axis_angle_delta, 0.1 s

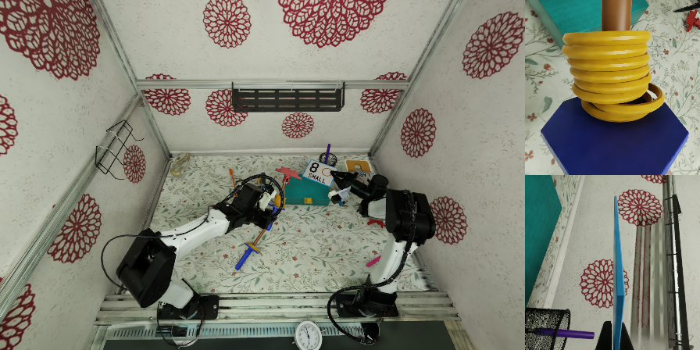R 468 -257 169, 68 73 -1, -9 10 99, 2. L 276 14 148, 31 -63 -71, -61 -70 36, 19. Camera -127 54 885, 64 -1 -77, -1 -100 0

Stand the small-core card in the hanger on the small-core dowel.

right position: 1.2 1.8 3.6; rotation: -0.09 -0.95 0.29 6.6; gripper: 0.0
left position: 0.3 -2.3 0.8; rotation: -0.60 0.70 -0.39 9.3; gripper: 0.0
